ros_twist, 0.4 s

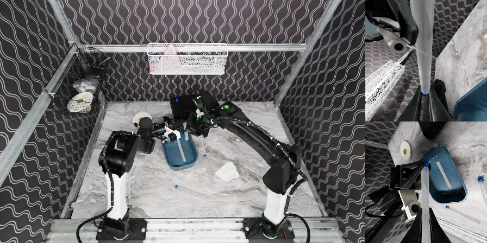R 351 28 228, 23 54 -81, -24 -78 -58, 12. L 430 46 180, 27 -96 8, -40 -18 -90, 14. Camera -120 54 886, 62 0 -78, -1 -100 0

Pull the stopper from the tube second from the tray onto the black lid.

right_twist: {linear: {x: -0.007, y: -0.002, z: 0.004}, angular: {x: -0.07, y: 0.01, z: 0.06}}
right_gripper: {position: 0.000}
left_twist: {linear: {x: 0.000, y: 0.000, z: 0.001}, angular: {x: 0.00, y: -0.02, z: -0.02}}
left_gripper: {position: 0.011}
